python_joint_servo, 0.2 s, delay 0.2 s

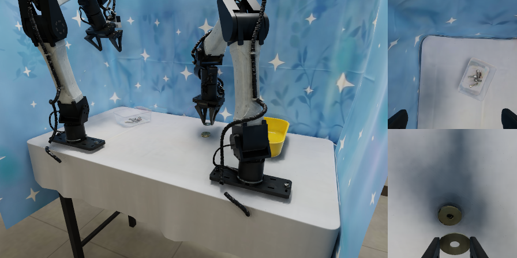R joints 40 105 74 -57 1 45, 260 -87 61, 3 1 -100, -10 -100 -1, 31. L joints 14 77 97 -85 5 11, 269 349 307, 45 1 -89, 2 -100 0, 94. Camera -552 -388 370, 85 38 -37, 40 -91 0
right.servo_j([0.699, 1.838, 1.291, -0.999, 0.011, 0.790])
right.gripper.move(0.031)
left.servo_j([0.237, 1.337, 1.700, -1.475, 0.094, 0.193])
left.gripper.move(0.094)

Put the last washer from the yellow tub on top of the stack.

right.servo_j([0.714, 1.905, 1.289, -0.970, -0.016, 0.822])
right.gripper.move(0.026)
